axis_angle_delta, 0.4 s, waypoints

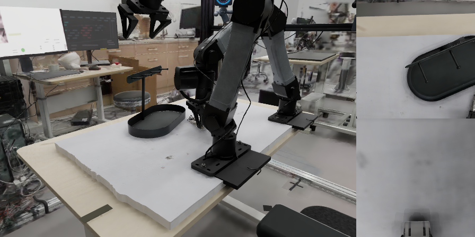R 177 96 14, 12 -7 -99, 29 96 -3, 16. L 274 271 318, 52 0 -86, -2 -100 -1, 92. Camera -306 743 327, 64 -69 -34, -74 -68 0

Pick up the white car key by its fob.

right position: -2.0 -0.3 5.9; rotation: 0.37 0.93 0.00 15.1; gripper: 0.1
left position: 0.0 0.0 0.0
